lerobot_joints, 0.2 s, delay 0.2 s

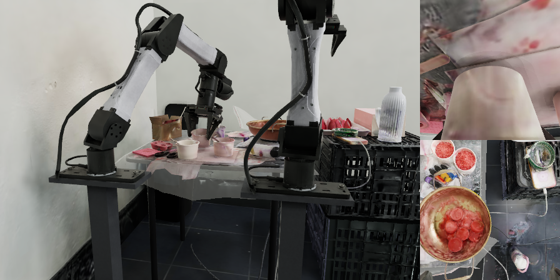R joints -13 77 99 -85 -5 -12, 270 -275 305, 46 -1 -89, 2 -100 2, 92. L joints -28 128 105 -87 3 -9, 302 59 55, -32 12 -94, -31 -95 -1, 64. Camera -653 -174 248, 96 20 -21, 20 -98 0
{"right_j1.pos": -12.6, "right_j2.pos": 76.8, "right_j3.pos": 98.5, "right_j4.pos": -85.0, "right_j5.pos": -4.8, "right_j6.pos": -12.2, "right_grip.pos": 100, "left_j1.pos": -28.1, "left_j2.pos": 128.0, "left_j3.pos": 104.8, "left_j4.pos": -87.1, "left_j5.pos": 3.4, "left_j6.pos": -9.3, "left_grip.pos": 70}

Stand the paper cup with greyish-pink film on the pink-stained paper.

{"right_j1.pos": -12.6, "right_j2.pos": 76.8, "right_j3.pos": 98.5, "right_j4.pos": -85.0, "right_j5.pos": -4.8, "right_j6.pos": -12.2, "right_grip.pos": 100, "left_j1.pos": -27.7, "left_j2.pos": 130.0, "left_j3.pos": 106.2, "left_j4.pos": -88.6, "left_j5.pos": 4.5, "left_j6.pos": -9.1, "left_grip.pos": 66}
